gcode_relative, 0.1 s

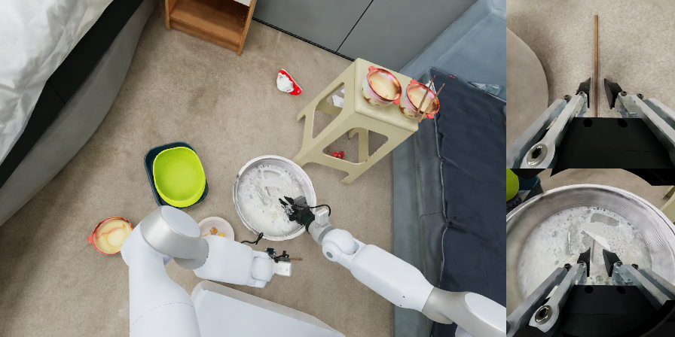R 555 33 111, 53 52 -67, 71 -71 1, 25. L 340 -28 14, 27 -44 -86, -95 -26 -17, 26. Camera 194 302 1025, 43 -11 -90, 29 -92 26

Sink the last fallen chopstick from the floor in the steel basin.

T1 G91 G1 X0.8 Y-4.4 Z25.8 A-0.1 B0.3 C-1.5 S25.9
T2 G91 G1 X0.0 Y0.0 Z0.0 A0.0 B-0.3 C0.0 S9.3
